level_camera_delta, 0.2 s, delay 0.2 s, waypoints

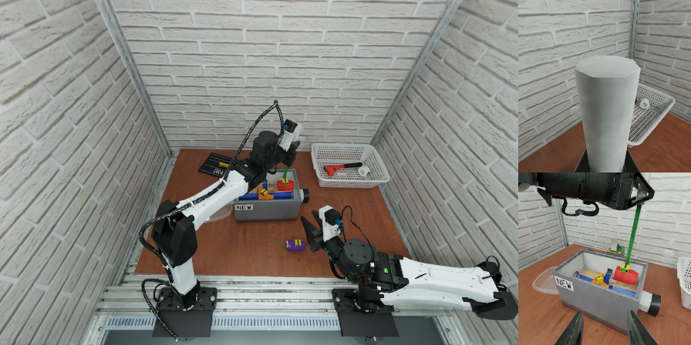R 166 576 314, -46 10 88, 89 0 46, 40. L 134 488 561, 66 14 74, 74 5 -67, 20. Camera 865, 1 76 65, 100 -2 0

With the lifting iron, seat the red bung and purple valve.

R500499501499501500501 L495508493504500496487
